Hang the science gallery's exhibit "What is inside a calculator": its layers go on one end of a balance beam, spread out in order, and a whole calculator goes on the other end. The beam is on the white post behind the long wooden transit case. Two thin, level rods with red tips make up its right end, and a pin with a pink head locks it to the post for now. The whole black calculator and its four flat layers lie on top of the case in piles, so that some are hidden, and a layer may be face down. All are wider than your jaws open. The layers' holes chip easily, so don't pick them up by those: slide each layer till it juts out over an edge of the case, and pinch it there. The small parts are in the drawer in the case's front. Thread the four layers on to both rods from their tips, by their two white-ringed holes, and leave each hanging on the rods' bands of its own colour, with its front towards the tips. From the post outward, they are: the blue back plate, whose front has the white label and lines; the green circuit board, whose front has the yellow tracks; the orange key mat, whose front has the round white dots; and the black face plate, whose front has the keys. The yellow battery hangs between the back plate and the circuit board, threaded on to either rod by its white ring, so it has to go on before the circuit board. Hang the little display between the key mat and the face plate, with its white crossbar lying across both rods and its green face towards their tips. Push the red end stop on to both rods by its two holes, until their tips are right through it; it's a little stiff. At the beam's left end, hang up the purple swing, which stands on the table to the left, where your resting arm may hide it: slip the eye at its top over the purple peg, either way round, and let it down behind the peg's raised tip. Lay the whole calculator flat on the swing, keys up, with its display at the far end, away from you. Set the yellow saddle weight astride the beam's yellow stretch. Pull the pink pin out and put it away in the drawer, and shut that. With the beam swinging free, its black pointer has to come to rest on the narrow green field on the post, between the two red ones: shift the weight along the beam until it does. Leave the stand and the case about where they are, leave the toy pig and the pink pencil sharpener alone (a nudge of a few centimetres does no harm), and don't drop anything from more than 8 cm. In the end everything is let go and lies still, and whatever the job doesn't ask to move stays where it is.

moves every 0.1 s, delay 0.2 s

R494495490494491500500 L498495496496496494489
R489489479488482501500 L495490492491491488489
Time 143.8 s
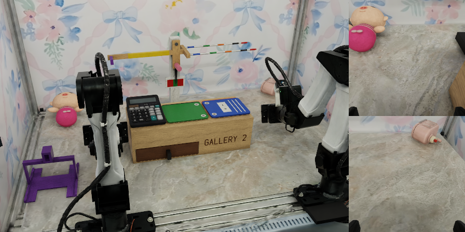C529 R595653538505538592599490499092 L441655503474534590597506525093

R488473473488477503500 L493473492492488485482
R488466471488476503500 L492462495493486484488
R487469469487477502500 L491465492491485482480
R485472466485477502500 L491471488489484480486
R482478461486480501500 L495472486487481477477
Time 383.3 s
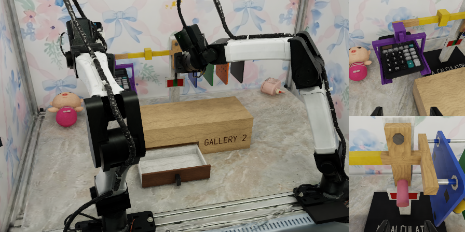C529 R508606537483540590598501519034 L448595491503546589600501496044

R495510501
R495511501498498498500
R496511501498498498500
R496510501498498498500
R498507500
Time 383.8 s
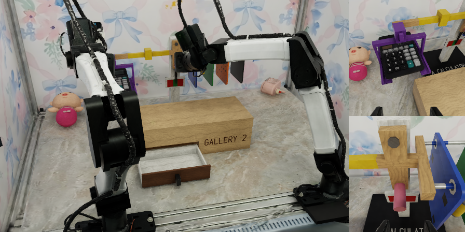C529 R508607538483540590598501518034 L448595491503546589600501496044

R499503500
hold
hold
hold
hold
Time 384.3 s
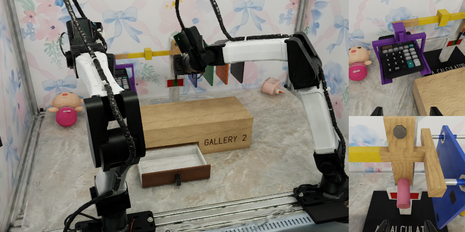C529 R507609538481542589598500520034 L448595491503546589600501496044

R497504507
R492507515501500500500
R489511520
R491513524
R495510522
R497505519
R497501516501500502494
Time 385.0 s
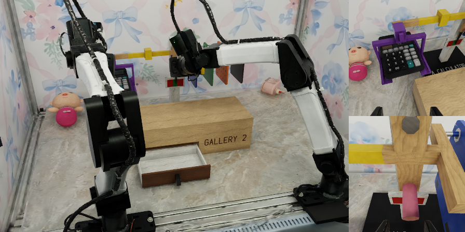C529 R503613543482542589598499521034 L448595491503546589600501496044

R497500515501500502494
R498500511
R499501507
R500500504501501500472
R500499503501501501472
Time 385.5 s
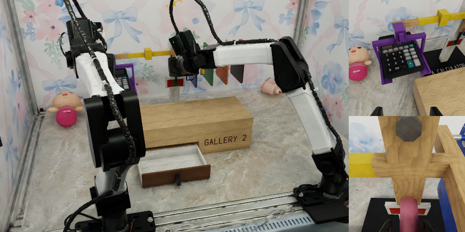C529 R502615548481542589598500521029 L448595491503546589600501496044

R500499503501501501484
R500499502501500501484
R499499502501500501484
R499499502
R500499502
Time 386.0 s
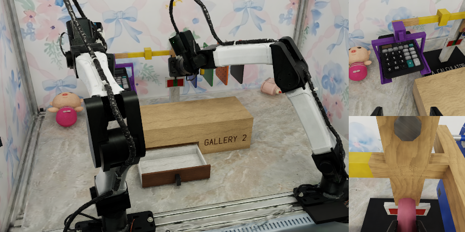C529 R502615548482542589598499520017 L448595491503546589600501496044

R500499497
R500499492
R501499489
R502500486
R505500484
R506500480
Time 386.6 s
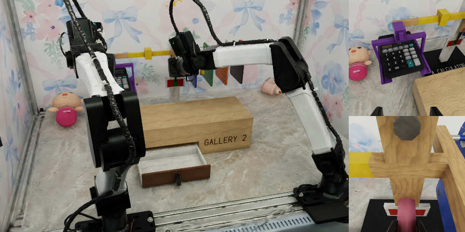C529 R502615548482541590598500520017 L448595491503546589600501496044

R507500476
R508500473497501498490
R510501467496501497490
R512501461496501497490
R514502452495501496490
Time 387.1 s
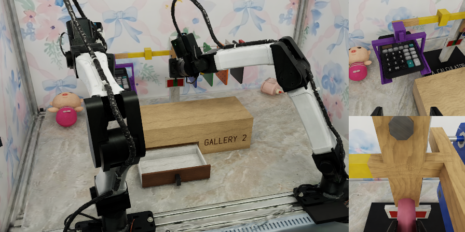C529 R503615548481537591598503520017 L448595491503546589600501496044

R515501447495502494490
R516502445495502493490
R514502454495502492490
R512503470496501495490
R516501482497502496490
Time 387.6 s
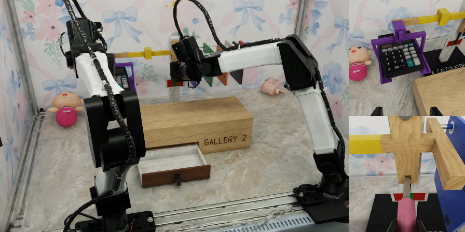C529 R503615537480538590598503521018 L448595491503546589600501496044

R519498486498503497490
R517494485499502498490
R515490485
R514490483
R512490482
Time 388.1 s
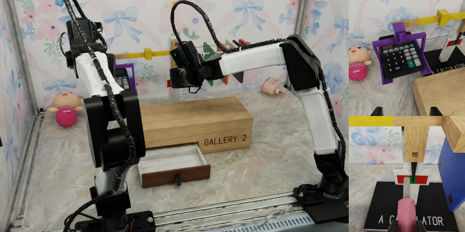C529 R504618532481541589598500521018 L448595491503546589600501496044

R512491485
R512491489
R513491491
R513492492
R513492492
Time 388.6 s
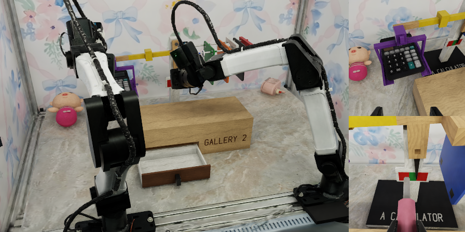C529 R504617529480541589598501522018 L448595491503546589600501496044

R513492492
R510492493
R506494495
R503500497
R501505499
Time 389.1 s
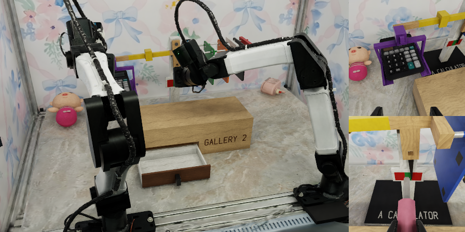C529 R507615528481541589598501520018 L448595491503546589600501496044

R500505500
R499502501
R499502501
hold
hold
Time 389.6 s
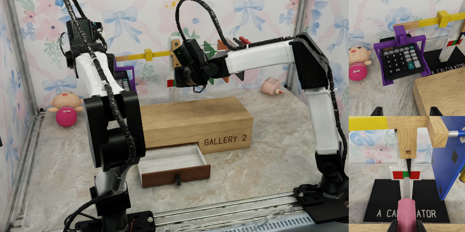C529 R508615527482541589598500520018 L448595491503546589600501496044

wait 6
R500504478496491496490 L502498510501496499500
R500506456492482491490 L504496520502492499500
R502503437490476489490 L508496527503491499500
R502492429490474491490 L507495529503490499500
R503489430490474492490 L506492529504489499500
R505494432490474491490 L507490529505490499500
R501504435490473489490 L507487530506490499500
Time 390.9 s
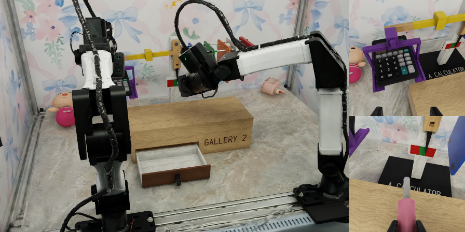C529 R508616510468551580592494540018 L454597498502547588600500498044

R497511437490471489490 L507486530506490499500
R492516448490472489490 L508485530506490499500
R490519457491473490490 L509486530505490499500
R487522466491474491490 L509487529505490499500
R484526469491473492490 L508488529505490499500
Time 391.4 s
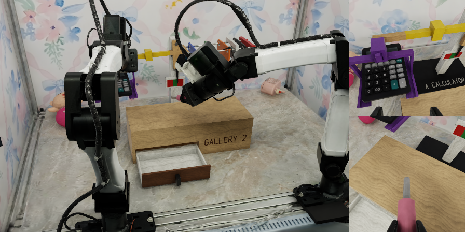C529 R507617488451562561573492567018 L462598509497547588600500503044

R481531470491472491490 L508490529505490499500
R478538471491472490490 L509490529505490499500
R476541472491472490490 L510490529505491498500
R476538475491473491490 L510489529505491498500
R475531481492477495490 L510489529505491498500
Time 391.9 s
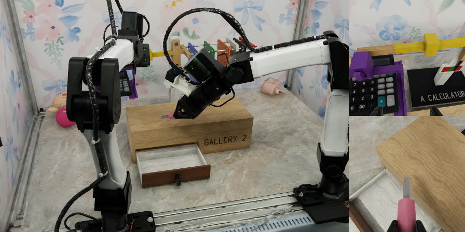C529 R501627477443573538549493587018 L468598520491546588600500510044

R473524486494480498490 L511490529504491499500
R474521492496485501490 L511492529504491499500
R476521496497489503490 L511494528503491499500
R479523500498493504490 L512494528503492499500
R482527503499496504490 L514494529503493499500
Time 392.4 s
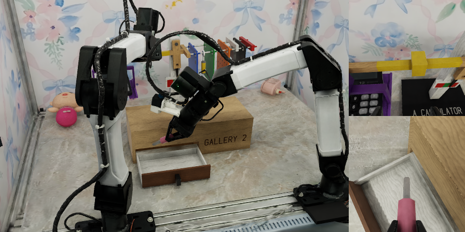C529 R495643472445581520528496596018 L475597531486544589599498516044

R487534503499497502490 L508495519502495499500
R491540503 L502498510501496499500
R495533502498498500490 L497499502500496500500
R497524500 L496498501501496500500
R497515499498498501490 L496498501500497500500
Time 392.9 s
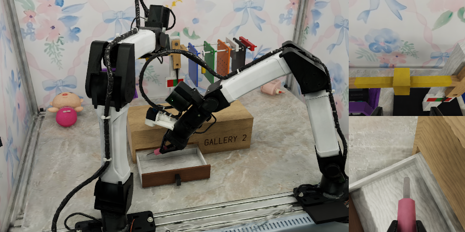C529 R491655473444581518525496597018 L480596539484543589598497519044

R497513498498498500490 L497499501
R498512498 L498499501
R499511498498498499490 L498502501
R500509498498498499514 L499505501
R500507498498498499514 L500505500
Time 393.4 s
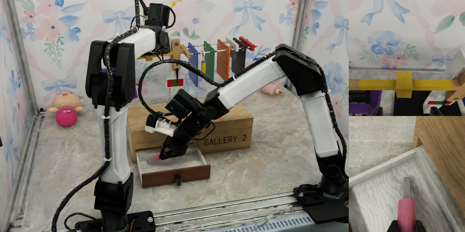C529 R491660474444581518526496597018 L480595539482541589598496521044

R500507498498498499512 L500502500
R501508498498498499500
R501507498498498499500
R501505499
R501503499
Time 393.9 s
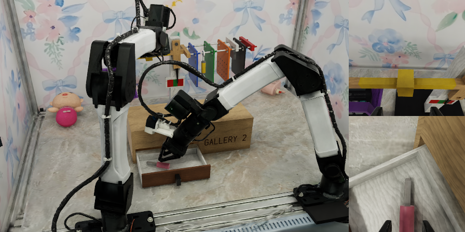C529 R490661474443581517525497597030 L479596540481543589597497522044

hold
hold
hold
hold
hold
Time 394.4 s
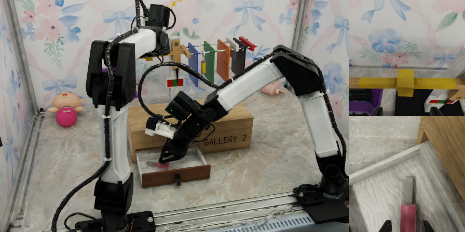C529 R491662473444581515523498597030 L479596540481543589597497522044

R505488499500501498500 L499502508501500500500
R511476498499501497500 L497505516502501500500
R514465498501505500500 L495510522
R513451499503510505500 L494513525
R515447497507517512500 L494509522
R521456494509524515500 L496502519
R529471486509527514500 L498497515503502500500
R531476486509529515500 L499494513503502500500
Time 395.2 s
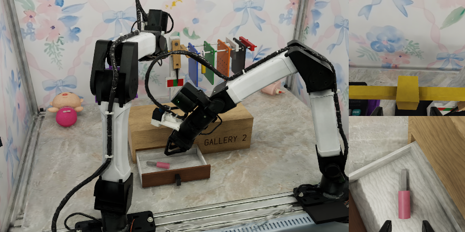C529 R496653472444580522532497595030 L478602546481544588597497523044

R530475489509531517500 L498496513
R529473491510532520500 L498499512
R523475492510532521495 L497501512501501501495
R520480493510532520495 L497502512501501501495
R516486495510531519495 L498501510501501501495
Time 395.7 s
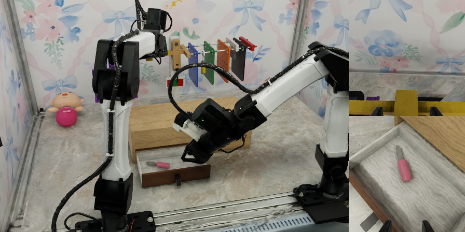C529 R510651462445570545556492583029 L477601550481543588597496522043

R515491496511530518495 L498500507
R514500496511530516495 L499499504
R514505495512529514495 L499499503
R508503494510526515495 L499499503501501500495
R501499493508522517495 L499499503501501500495
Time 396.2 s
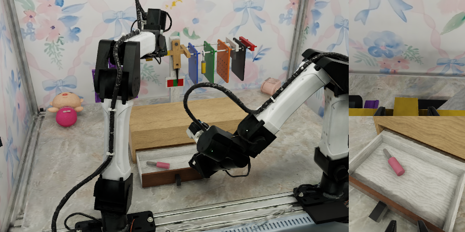C529 R515653454451556567578494562020 L477602552481543588597496523039

R497504497506516515495 L499499503501501500495
R496512501506511511495 L499499503501501500495
R497515507506506506495 L503499502501501502495
R495513509505503504495 L506499501500500503495
R495502514505502504495 L508498501499500503495
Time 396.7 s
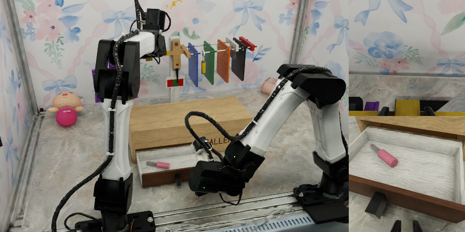C529 R514662451459548577588500547010 L476602552481542589597497522031

R495496519505501502495 L507497501499500504495
R494493526505501502500 L509497499499500504495
R493492528505500501500 L511499498498500504500
R491492530504499501500 L510500498498500503500
R490491533503499501509 L508501497
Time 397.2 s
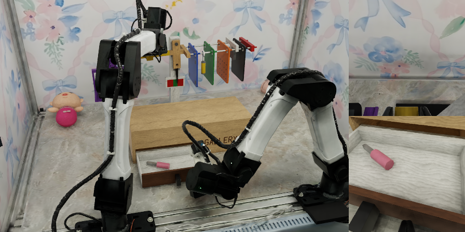C529 R513666457459546579589501546000 L477600554480541589598499522024

R490490536503500501500 L505502496
R490490537503500501500 L504503496
R491490536503500501500 L504503496
R491491537504500501500 L504503496
R492492538504500501500 L503503497
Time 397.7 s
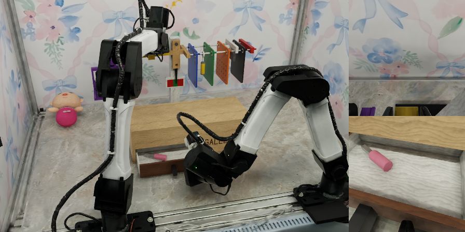C529 R510666469459546578589501546000 L479599554480540589598501521024

R492493538504501501500 L502503497
R494493533503502500500 L502503497
R496494528503502500500 L502503497
R495493521503502500500 L502503498
R494493518502502501500 L502503498
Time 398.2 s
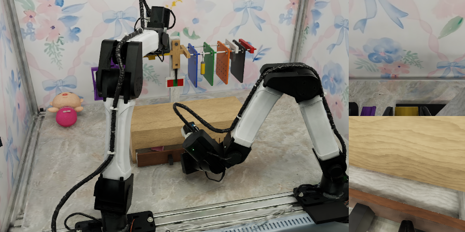C529 R508666483459545579589500546000 L479599554479540589598501522024

R495492516502503502500 L502503498
R496492516502503502500 L502503498
R496492513502503502500 L502503498
R497492510502503502500 L502503498
R497492508502503502500 L502503498
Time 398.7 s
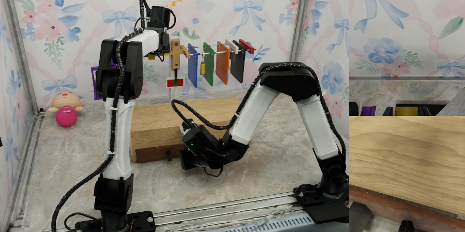C529 R507667488459546579589499546000 L479599554479540589597502522024

R497492507502503502500 L502503498
R497492507502503502500 L502504498
R497492507502503502500 L502503498
R498492506502503502500 L502503498
R499493504502502502500 L502504498
R500495503502502501500 L502503498
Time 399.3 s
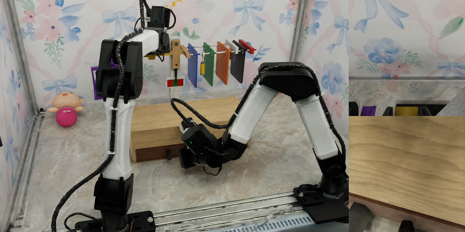C529 R507666489460545579589499546000 L479599554479540589597502522024

R500495503502502501500 L502504498
R500495503 L502504498
R500495502 L502503498
R499495502 L502503498
R500495502 L502504498
R500495502 L502503498
R500496502 L502504498
R499496502 L502504498
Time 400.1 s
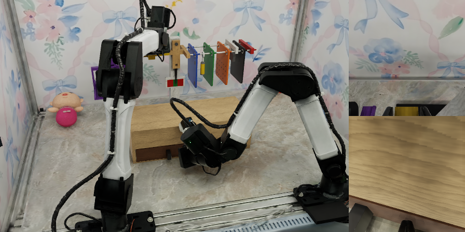C529 R507666489460545580589499545000 L479599554479540589597502522024

R499496502 L502504498
R499496502 L502503498
R499497502 L502503498
R499497502 L502503498
R499497502 L502504498
R499497502 L502503498
R499497502 L502503498
R499497502 L501503498
R499497502 L502503498
R499497502 L502504498
R499497502 L502503498
R499497502 L502503498
R504497492500501501504 L502503498498501500518
R508496482500502500500 L502503498498501500518
R512492474500502498514 L500500500500500499512
R514491465498500495508 L493495503503499498500
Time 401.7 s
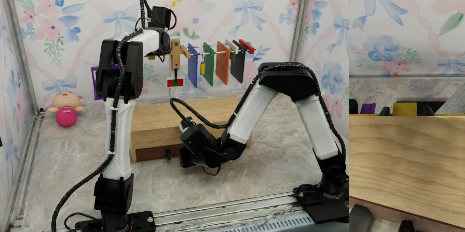C529 R507665489462543581590498543000 L480601553480543588598503521035

R514485462496497493519 L494492497503499498500
R514482461495495491513 L497489491503499498500
R516487467494494489509 L497488487503498499500
R513488469494493490518 L497486482503498499500
R510493470494493490518 L496484482503498499500
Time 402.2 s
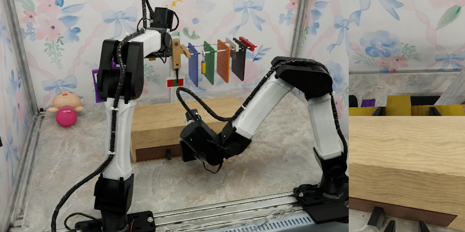C529 R509652482464537586593502537023 L481602552481545587598503520041

R508496471494492491509 L497484483503498499500
R506499472494492491500 L497485485503498500500
R507503475494492491500 L496489487503498500500
R507510479494492490500 L495490486503498500500
R508516481494492490500 L495489486503498500500
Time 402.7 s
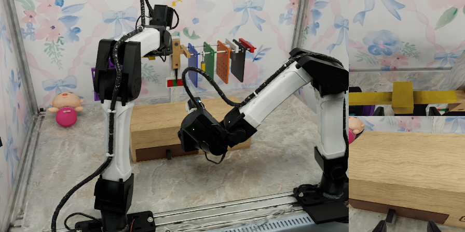C529 R509640477463536586592505538040 L482599547481544588598503520041

R508519483494492490500 L495487487503498500500
R507519483494492490500 L495486487504498499500
R507519483494492490500 L495487488503498499500
R507519483494492490500 L495489488503498500500
R506519484494493491500 L496489489503498500500
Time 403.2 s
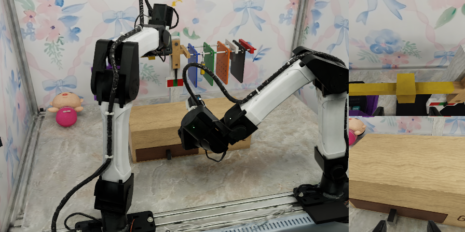C529 R509639476463536585592505538040 L481597543481544588598503520041

R505519488495494492500 L496491490503498500500
R505517493496496493500 L495492493503498500500
R504513497498497495500 L495493495503498500500
R501506499499498498500 L495494496503498500500
L496493497503498500500
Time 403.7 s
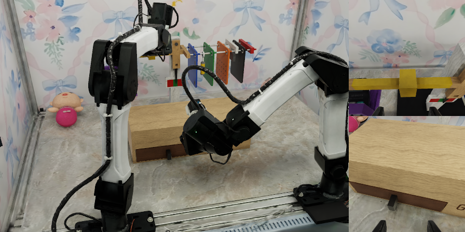C529 R510642473461542582590500543040 L481596541481544588598502520041

R498498500 L496492497503498500500
R498497501 L496490498504498499500
R499497501 L497492499503499499500
R499497501 L499495500
R499497501 L500498502
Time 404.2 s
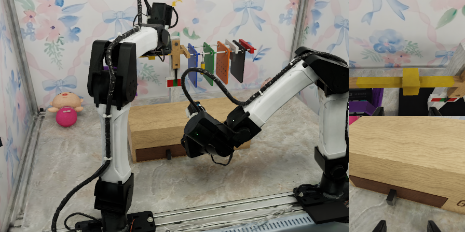C529 R511644472461544581590499544040 L480595539480543588598503521042

R500498501
hold
hold
L500502501
L500502501
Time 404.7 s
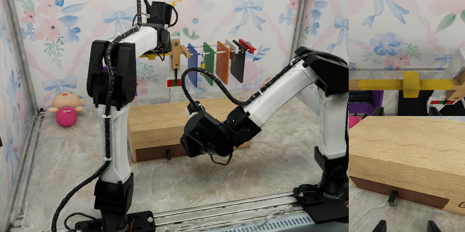C529 R510643472460544580589500545040 L480594539480542589598501521042

L500502501
L500502500
L501502500
L501502500
L501502500
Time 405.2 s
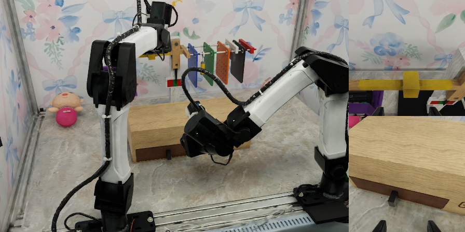C529 R510643472460544580589500545040 L480594539480542589598501521042

L500502501
L500502500
L500502500
L501502500
L501502500
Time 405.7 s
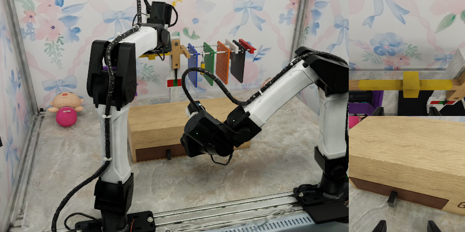C529 R510643472460543581590500544040 L480594539480542589598501521042

L501502500
hold
hold
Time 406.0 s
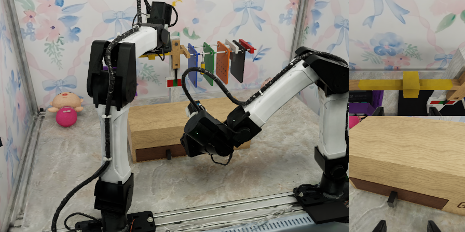C529 R510643472460543581590500544040 L480594539480542589598501521042

done
